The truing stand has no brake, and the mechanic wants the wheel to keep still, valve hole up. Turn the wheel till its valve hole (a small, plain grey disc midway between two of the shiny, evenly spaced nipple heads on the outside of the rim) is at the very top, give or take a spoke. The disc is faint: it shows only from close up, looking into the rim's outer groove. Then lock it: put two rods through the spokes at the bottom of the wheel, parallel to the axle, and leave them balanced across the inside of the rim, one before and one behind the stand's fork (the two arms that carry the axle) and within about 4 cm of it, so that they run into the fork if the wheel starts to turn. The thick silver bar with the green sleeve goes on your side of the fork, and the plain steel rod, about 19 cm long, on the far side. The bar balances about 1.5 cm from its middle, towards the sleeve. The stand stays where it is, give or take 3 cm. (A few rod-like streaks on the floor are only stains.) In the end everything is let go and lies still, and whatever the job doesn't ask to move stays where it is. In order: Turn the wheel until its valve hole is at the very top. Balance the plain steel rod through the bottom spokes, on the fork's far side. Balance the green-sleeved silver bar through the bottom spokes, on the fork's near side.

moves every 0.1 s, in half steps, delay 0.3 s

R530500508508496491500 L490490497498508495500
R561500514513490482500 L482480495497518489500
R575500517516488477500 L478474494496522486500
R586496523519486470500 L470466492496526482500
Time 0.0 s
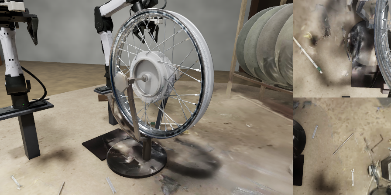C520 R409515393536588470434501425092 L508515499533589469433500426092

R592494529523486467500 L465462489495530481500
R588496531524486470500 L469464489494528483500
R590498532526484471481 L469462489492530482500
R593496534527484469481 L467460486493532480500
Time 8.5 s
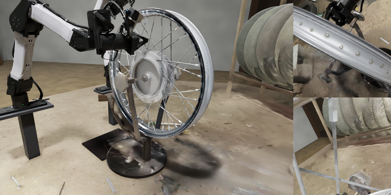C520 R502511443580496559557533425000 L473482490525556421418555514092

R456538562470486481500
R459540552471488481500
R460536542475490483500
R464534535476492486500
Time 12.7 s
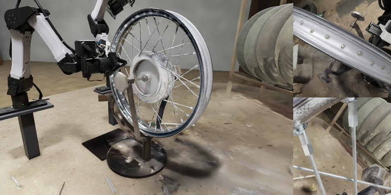C520 R481538464571499570556440442000 L473482490525556421418555514092

R506546497492502498500
R506542497493502496500
R507540495491502495500
R507538495492502498500
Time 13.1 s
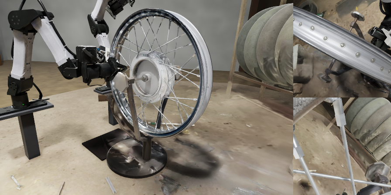C520 R480544464571501571554435447000 L473482490525556421418555514092

R507538495
R507534495
R507530495
R507526495
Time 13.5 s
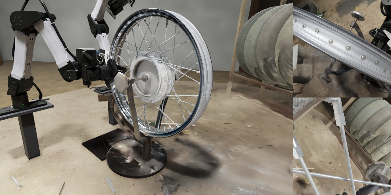C520 R480546464571501571551430450000 L473482490525556421418555514092

R507524495
R507524495
R507524495
R507522495
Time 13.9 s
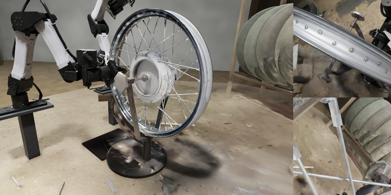C520 R480547464571501571551429451000 L473482490525556421418555514092

R505516496
R505508496
R502500497
R501496498
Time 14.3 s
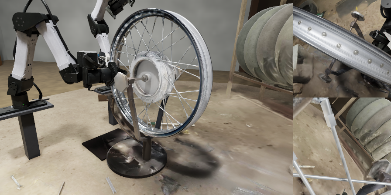C520 R481549464571502571552430450000 L473482490525556421418555514092

R501496498
R500496500
R500496500
R500496500
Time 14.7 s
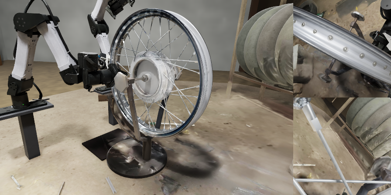C520 R481550464571502570552431450000 L473482490525556421418555514092

R500496500
R500496500
R500496500
R500496500
R500496500
hold
R500496500
R500496500
R500496500
hold
R484474484509500508500
R469454466520500518500
R457434455527500522500
R450430454530496524500
R464436470535494531500
R478438483538492538500
R497428489541494537500
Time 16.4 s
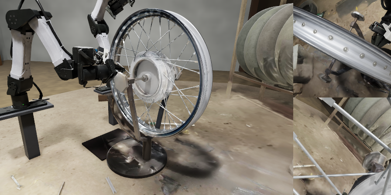C520 R479543457574502568554438443000 L473482490525556421418555514092

R511412485541496530500
R518410480542498531500
R521416475543500534500
R524420470546500533500
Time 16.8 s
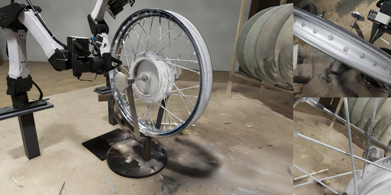C520 R477535453573503568564462433000 L473482490525556421418555514092

R527422469546500533500
R531434465547500534500
R538448462548498537500
R545466457551498540500
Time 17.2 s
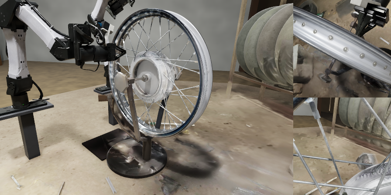C520 R482522449575500567566487426000 L473482490525556421418555514092

R547474453550498542500
R548478451551498540500
R549478450550498538500
R552486449552498539500
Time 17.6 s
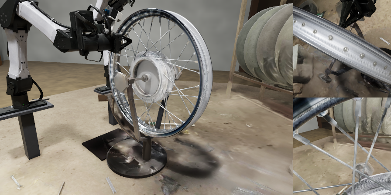C520 R488512443576497565565514425000 L473482490525556421418555514092

R553492447552498539500
R554502445552498539500
R555508444551498540500
R555516444551498540500
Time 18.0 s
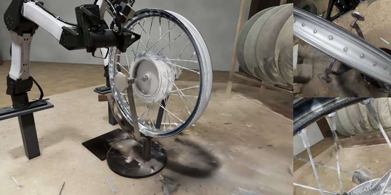C520 R497507434578494562559541430000 L473482490525556421418555514092

R552520445549498539500
R551526446547500538500
R551530446546500540500
R552532456540502534500
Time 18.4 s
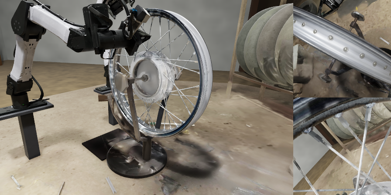C520 R507508424580493560547569445000 L473482490525556421418555514092

R551532467534504529500
R553524500521502516500
R558516524509502508500
R551504545500500500500
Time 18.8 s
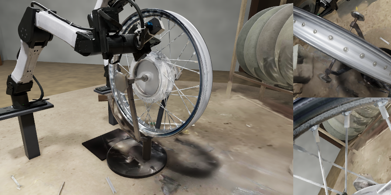C520 R515512418581496558532586461000 L473482490525556421418555514092

R542498563
R524496551494498494500
R510498527489500491500
R500498512488502489500
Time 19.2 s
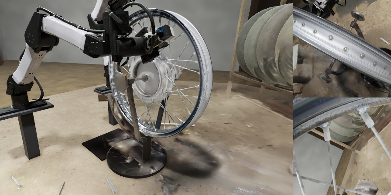C520 R521512421582496558529589465000 L473482490525556421418555514092

R494496510486500488500
R485492519483500486500
R478486527480498482500
R468474537476498477500
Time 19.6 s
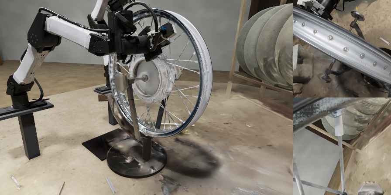C520 R523512426581496559532587462000 L473482490525556421418555514092

R462466547474494474500
R455464559468492471500
R452466569464490470500
R443470580458488469500
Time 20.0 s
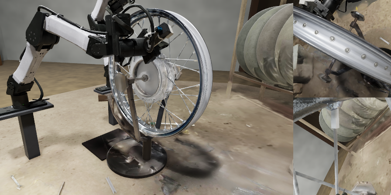C520 R521513426582495557536582455000 L473482490525556421418555514092

R438472589454486467500
R433482598451484465500
R432490604449480464500
R431502606447478463500
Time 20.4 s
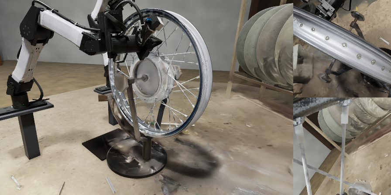C520 R515511430583495555542570442000 L473482490525556421418555514092

R431512606447478463500
R432524604448478466500
R433532602447478468500
R436544597449478469500
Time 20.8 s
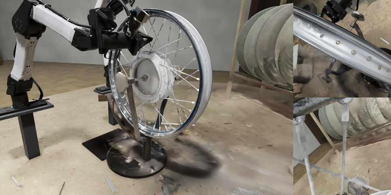C520 R506510437583496556551547428000 L473482490525556421418555514092

R439552592450478467500
R442560587452478468500
R445568581451480470500
R449576577452480471500
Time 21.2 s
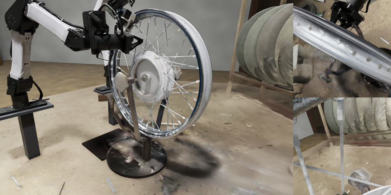C520 R497513446580497559559519421000 L473482490525556421418555514092

R452584572452480471500
R466568556467482481500
R470570549470484483500
R474568543472486484500
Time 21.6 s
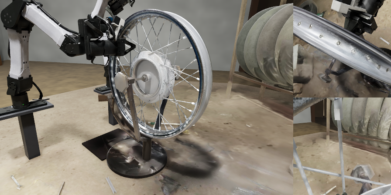C520 R489520455577498563562485423000 L473482490525556421418555514092

R476566535473488482500
R481554529481490489500
R486550524484492491500
R488548521486492492500
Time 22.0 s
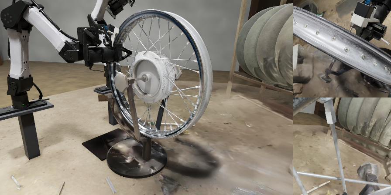C520 R486526459575500566563470429000 L473482490525556421418555514092

R490548517486492492500
R490548517487494495500
R491550516488494498500
R491550516489494499500
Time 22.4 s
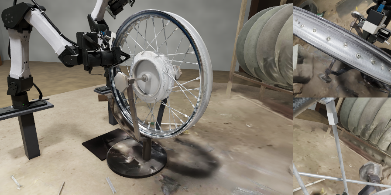C520 R484530461574499568562459432000 L473482490525556421418555514092

R491550516490496497500
R492546514491496500500
R495540513494496503500
R496534511497496505500
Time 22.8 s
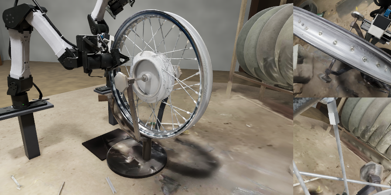C520 R483533461573499568560452436000 L473482490525556421418555514092

R496530511499496506500
R496528511499496506500
R497528510499496506500
R497524510500496504500
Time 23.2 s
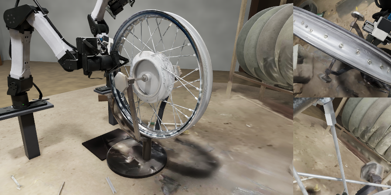C520 R483535462573500569559449437000 L473482490525556421418555514092

R498522508502498505500
R499516506
R500508504
hold
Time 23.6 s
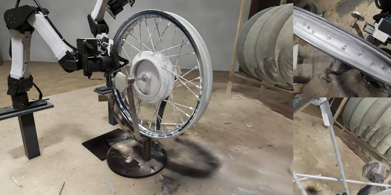C520 R483537463572501569560449438000 L473482490525556421418555514092

R500490496
R500490496
R500490496
R500490496
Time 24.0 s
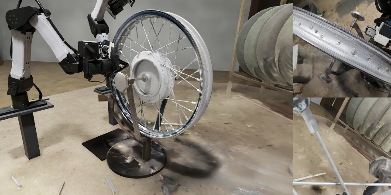C520 R482540464572503570562451438000 L473482490525556421418555514092

R500490496
R500490496
R500490496
R499490497
R500490500
R500492500
R500492500
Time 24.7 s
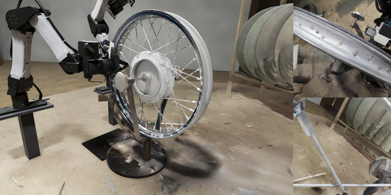C520 R482539464572502570562451438000 L473482490525556421418555514092

R500492500
R500494500
R500492500
R500494500
R500494500
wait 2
R497518501492500491500
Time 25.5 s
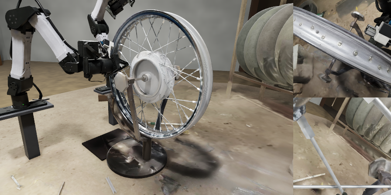C520 R482539464572502570562451438000 L473482490525556421418555514092

R495534502484500484500
R495548502482500487500
R496566502482500492500
R499570502483500493500
R498570499484500496500
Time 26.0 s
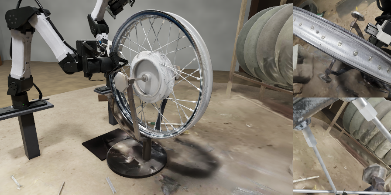C520 R482537464572499570556442441000 L473482490525556421418555514092

R498564499488500500500
R497558501488500500500
R499562502490500501500
R500566500490500501500
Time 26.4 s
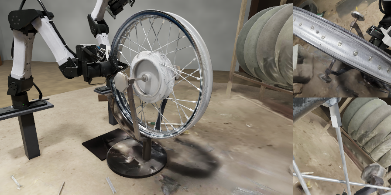C520 R482541464572498570552435445000 L473482490525556421418555514092

R500562500493500505500
R501560498493500508500
R501558498493500508500
R498552499496500507500
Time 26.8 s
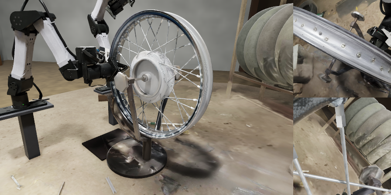C520 R481543464571498570548429449000 L473482490525556421418555514092

R498550499498500508500
R497546501500500509500
R499544502499500511500
R497542501499500511500
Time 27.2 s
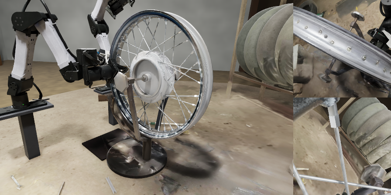C520 R482545464571498570548427450000 L473482490525556421418555514092

R498542499500500509500
R498540499500500509500
R499536502500500509500
R499524502501500507500
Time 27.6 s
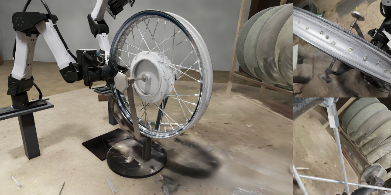C520 R481546464571499570547427451000 L473482490525556421418555514092

R500508500
R501494498
R501490498
R502490501
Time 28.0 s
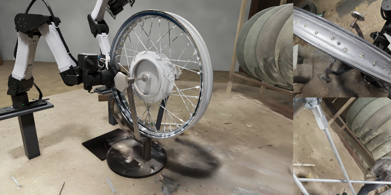C520 R481551464571502571551429451000 L473482490525556421418555514092

R502490501
R501490498
R501490498
R503490499
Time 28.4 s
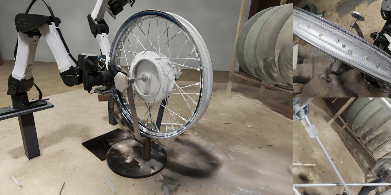C520 R481552464571502571551430451000 L473482490525556421418555514092

R502490501
R502490501
R501490498
R501490498
R501492498
R502492501
R502492501
R501492498
R498480503506500506500
R493468508514500512500
R497456505520500518500
R501454503524502523500
R505462503524500523500
R506466501521500519500
R506476501518500517500
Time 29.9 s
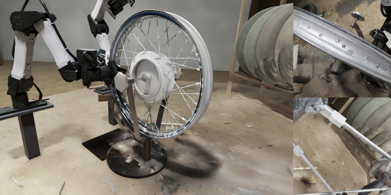C520 R480546464571502570555436447000 L473482490525556421418555514092

R504480500516500516500
R504480500514500515500
R507478499513500514500
R508472498514500515500
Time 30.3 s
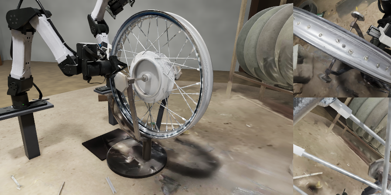C520 R481540464571502570560446440000 L473482490525556421418555514092

R509468496516500516500
R511462493520500518500
R512458491523502520500
R519444488528502520500
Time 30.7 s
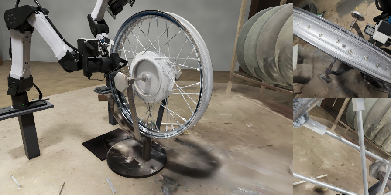C520 R482536464571502570564457437000 L473482490525556421418555514092

R522432482529504521500
R526424478532504520500
R528420475533504519500
R529424473533504519500
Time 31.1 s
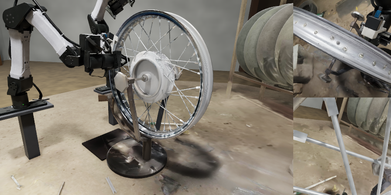C520 R484533463571504570568473432000 L473482490525556421418555514092

R529432473531504518500
R527446476526504515500
R527458481524502514500
R526474483520500514500
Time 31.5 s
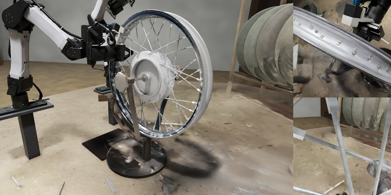C520 R488524459573502568568493427000 L473482490525556421418555514092

R525488484517500514500
R521504487514500512500
R518514489511500513500
R517526491507500511500
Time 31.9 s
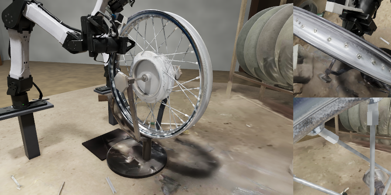C520 R491515456574498567567504426000 L473482490525556421418555514092

R517528491504500509500
R514530492502500508500
R514528492502500508500
R514528492502500508500
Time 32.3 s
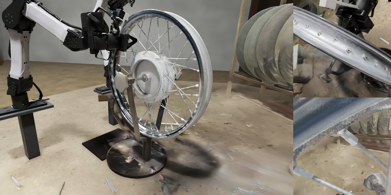C520 R492512456574497567567509426000 L473482490525556421418555514092

R514528492502500508500
R510526494501500507500
R505516498
hold
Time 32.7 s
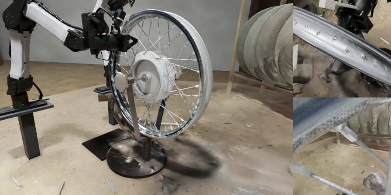C520 R493513455574497567567510426000 L473482490525556421418555514092

hold
hold
hold
hold
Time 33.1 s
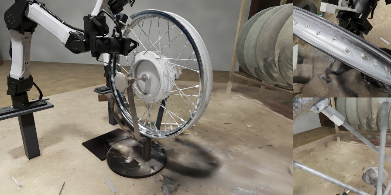C520 R494516455575499567566513426000 L473482490525556421418555514092

R477510492492500493500 L513528505500492504500
R454518483485498487500 L526554510500482509500
R444522482483498486500 L528564511500480512500
R434518486483500486500 L528568511499480513500
R430510490483502486500 L532574513498476515500
R434510490485504487500 L527570513498478515500
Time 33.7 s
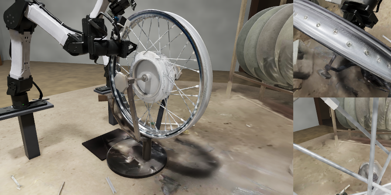C520 R492520452576500565565510425000 L476487491529557423417555509092

R445522487491510492500 L528572511499478518500
R451536486494518499500 L530574512499478518500
R459538488498520503500 L528568511498478515500
R466540483500528504500 L527570513498478515495
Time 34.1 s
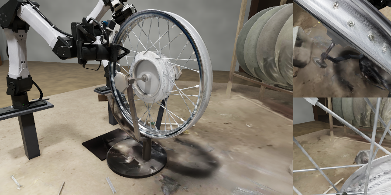C520 R484524448578501563563502422000 L481498494536557426414551498092

R472544477502534505500 L531574515497476514495
R474544476503534506500 L530572517499476513500
R478548474504536509514 L530572517499476513493
R475550475506540510506 L533576519499474513494
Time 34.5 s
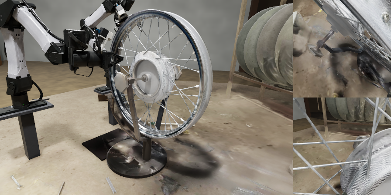C520 R478532446583505556556503417000 L486509495540559430412545488089

R477546476507536508500 L532572520499476513500
R474548476507538508500 L532576520501474514494
R473552478507538511506 L532576520499474513494
R473550482507536511506 L529572521499474513500
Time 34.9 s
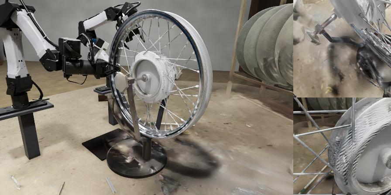C520 R475541442591510541540507409005 L491520498544561434411540477082

R475548479507536508507 L530576524499474513494
R472550477507538508505 L532578525499472513494
R472554480507536511500 L528574523501474514500
R469564478510538515506 L527576525501474514494
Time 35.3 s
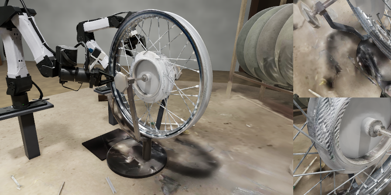C520 R472551438596515525523511403007 L496532500548563439412534467075

R468568475510540515506 L531578527499472513494
R468568475510536515500 L528578527501474514500
R466570474510538515505 L528582527501474514494
R465570473510540515505 L528586527501472514494
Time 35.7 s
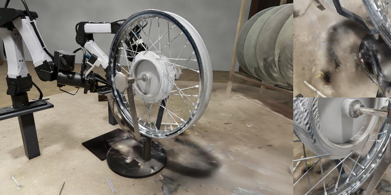C520 R468558435598520509506514401014 L501543503552565444415530456067

R464566478508536514500 L524582527500474516500
R460566473508538514506 L523584529501472519494
R458566472508540514506 L524586530500470516494
R459562475508536514500 L520582530500472516500
